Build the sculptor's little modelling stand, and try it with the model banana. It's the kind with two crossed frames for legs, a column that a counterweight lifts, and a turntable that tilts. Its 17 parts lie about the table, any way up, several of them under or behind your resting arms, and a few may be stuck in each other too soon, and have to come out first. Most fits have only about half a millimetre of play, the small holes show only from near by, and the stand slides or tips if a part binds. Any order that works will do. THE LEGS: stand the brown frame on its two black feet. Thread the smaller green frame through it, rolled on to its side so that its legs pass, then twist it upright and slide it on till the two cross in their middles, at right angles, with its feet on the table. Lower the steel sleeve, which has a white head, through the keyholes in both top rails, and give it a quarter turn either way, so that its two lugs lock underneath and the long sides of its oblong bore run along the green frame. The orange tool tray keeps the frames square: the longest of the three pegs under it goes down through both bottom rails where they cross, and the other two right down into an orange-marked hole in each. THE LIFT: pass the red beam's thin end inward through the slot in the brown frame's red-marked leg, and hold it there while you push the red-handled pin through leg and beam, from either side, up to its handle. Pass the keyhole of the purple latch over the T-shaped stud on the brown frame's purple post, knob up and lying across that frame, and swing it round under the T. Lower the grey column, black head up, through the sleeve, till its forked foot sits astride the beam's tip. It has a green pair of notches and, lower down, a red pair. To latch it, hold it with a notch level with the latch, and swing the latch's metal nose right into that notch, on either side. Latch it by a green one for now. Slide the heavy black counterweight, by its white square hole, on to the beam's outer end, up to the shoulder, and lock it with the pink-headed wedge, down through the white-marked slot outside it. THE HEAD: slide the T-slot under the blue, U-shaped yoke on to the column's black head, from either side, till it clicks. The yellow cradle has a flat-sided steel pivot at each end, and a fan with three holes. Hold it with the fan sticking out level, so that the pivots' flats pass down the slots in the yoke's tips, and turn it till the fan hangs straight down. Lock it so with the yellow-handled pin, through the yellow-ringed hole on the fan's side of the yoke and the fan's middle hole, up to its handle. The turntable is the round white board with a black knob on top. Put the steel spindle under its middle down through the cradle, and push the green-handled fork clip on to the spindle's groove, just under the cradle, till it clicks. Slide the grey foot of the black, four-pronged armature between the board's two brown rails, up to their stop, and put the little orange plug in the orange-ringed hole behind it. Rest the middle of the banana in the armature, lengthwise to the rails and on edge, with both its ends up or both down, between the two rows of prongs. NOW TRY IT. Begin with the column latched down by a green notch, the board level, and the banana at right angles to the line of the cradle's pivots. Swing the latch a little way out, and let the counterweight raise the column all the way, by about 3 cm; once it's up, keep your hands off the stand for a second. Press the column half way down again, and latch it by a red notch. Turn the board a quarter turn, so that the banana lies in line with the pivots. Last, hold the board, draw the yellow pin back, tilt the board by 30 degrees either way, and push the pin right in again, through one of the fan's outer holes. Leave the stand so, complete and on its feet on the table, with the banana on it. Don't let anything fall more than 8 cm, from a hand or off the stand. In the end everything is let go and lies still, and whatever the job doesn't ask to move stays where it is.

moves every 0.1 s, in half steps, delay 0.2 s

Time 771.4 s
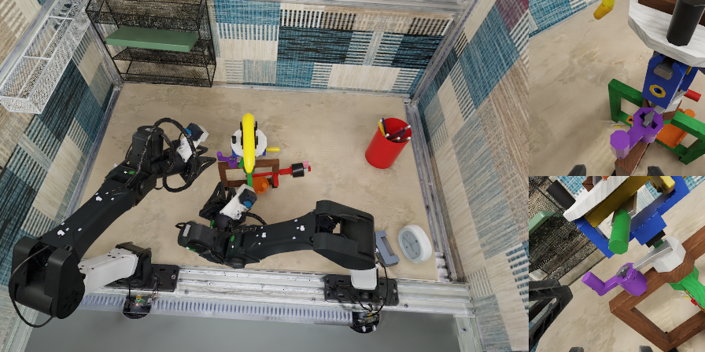C560 R479691351503512599575565490030 L468689373571545554561499421035

R503538508493498493500
R503538508495498492500
R503538508495498490500
R503532508495498490500
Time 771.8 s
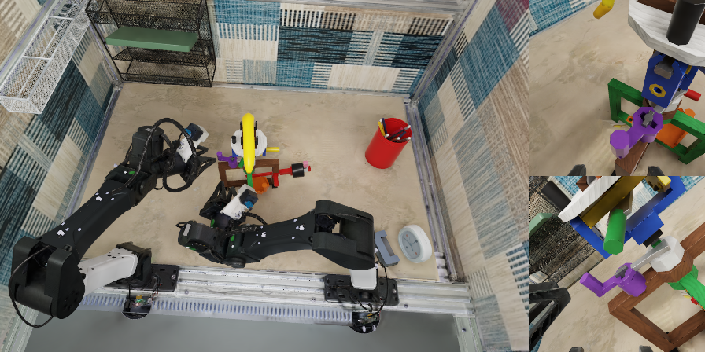C560 R479691352503512599574567490030 L468689373571546554561499421035

R500520504495498492500
R498508502
hold
hold
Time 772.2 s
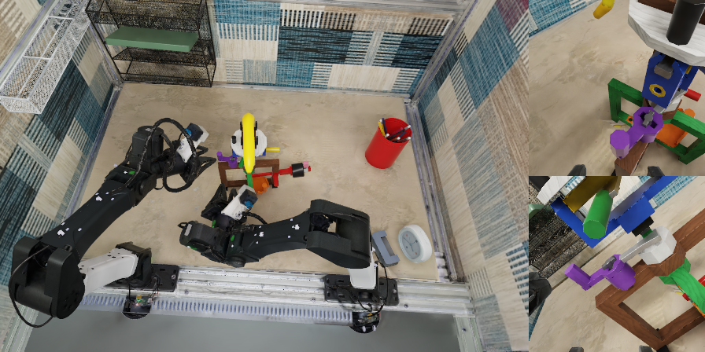C560 R480695353503514599576564489030 L468689373571546554561499421035

hold
hold
hold
hold
